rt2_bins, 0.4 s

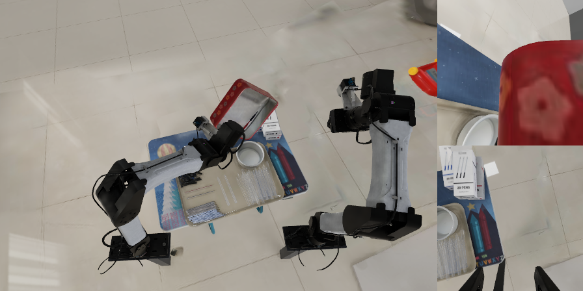R 279 -356 312, 47 -2 -88, 0 -100 2, 50. L 353 -15 188, 80 -19 -57, 36 -60 71, 3. Camera -152 31 941, 51 -2 -86, -5 -100 -1

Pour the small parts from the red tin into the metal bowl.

0 127 129 126 128 129 128 119 128 128 127 129 128 128 255
